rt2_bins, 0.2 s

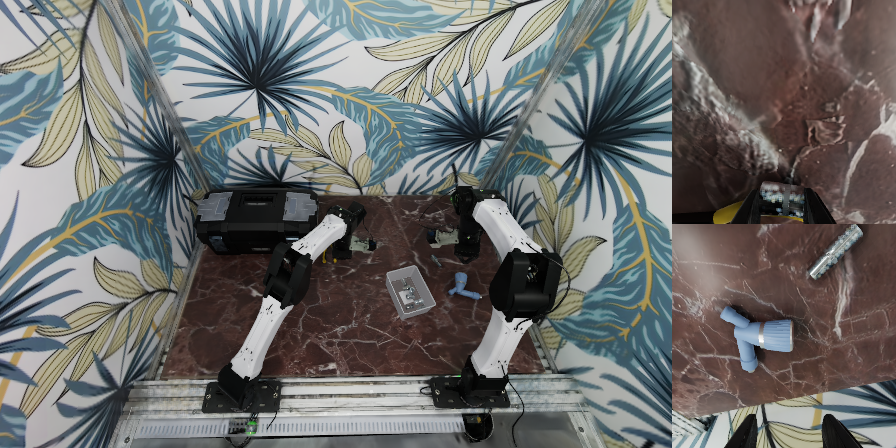R 355 -357 142, -9 -25 -96, 94 -35 0, 38. L 437 28 26, 13 0 -99, -99 5 -13, 26. Camera -91 64 896, 61 -2 -79, -2 -100 1

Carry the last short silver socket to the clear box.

0 128 128 128 128 128 128 148 119 113 155 117 125 134 211
